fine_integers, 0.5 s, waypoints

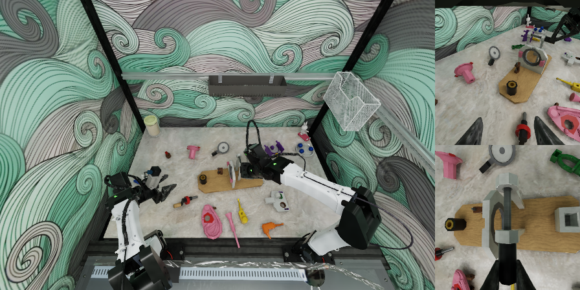R 310 -50 156, 48 31 -82, 15 -95 -28, 18. L 231 272 196, 65 -67 -36, -71 -70 1, 59. Camera -132 66 861, 65 1 -76, 1 -100 0
30986,-4976,15615,-27317,-987,-7375,1842,23078,27174,19561,21045,-8711,14353,5912

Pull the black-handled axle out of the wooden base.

29221,-5384,15461,-27706,-1160,-6822,0,23079,27165,19578,21029,-8730,14384,5968
